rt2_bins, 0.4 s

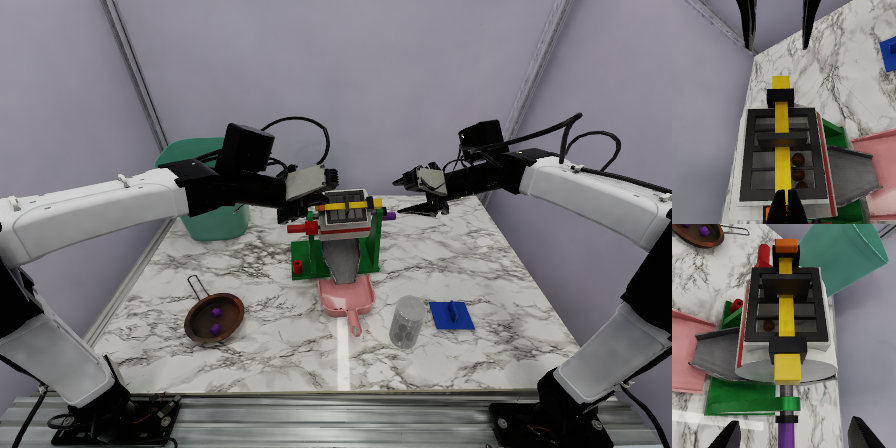R 360 -144 271, 27 83 -49, 80 9 60, 60. L 319 31 289, 43 -78 -46, -80 -10 -59, 0. Camera -176 7 636, 77 -1 -64, 0 -100 1

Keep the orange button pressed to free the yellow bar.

0 132 143 121 128 128 128 92 139 128 110 130 129 131 255
